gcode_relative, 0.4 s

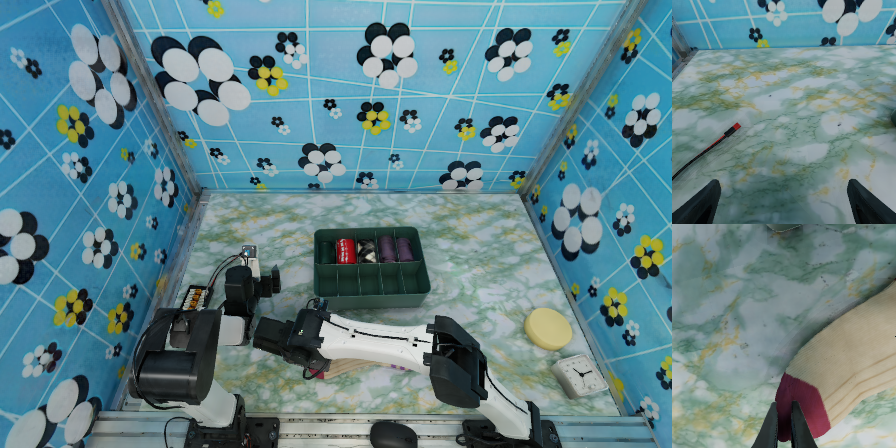R 161 138 61, 27 3 -96, -21 -97 -9, 9. L 388 296 68, 90 1 -43, 0 -100 -3, 90. Camera -114 71 879, 63 1 -77, 1 -100 -1

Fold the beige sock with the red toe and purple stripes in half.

T1 G91 G1 X0.6 Y0.0 Z0.8 A0.0 B0.0 C0.0 S0.0
